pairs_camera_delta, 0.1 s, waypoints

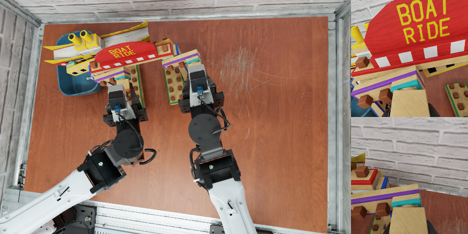R 51 -108 484, -12 -94 32, 98 -17 -13, 31. L -135 -74 516, -19 -93 30, 98 -17 9, 31. Camera 696, -17 -10 -98

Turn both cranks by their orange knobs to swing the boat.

R: position x=-18 y=+4 z=-19 rotation rx=-0.2 ry=-0.2 rz=-0.9 grip=-31 | L: position x=-18 y=+3 z=-20 rotation rx=-1.0 ry=-1.0 rz=+0.9 grip=-31
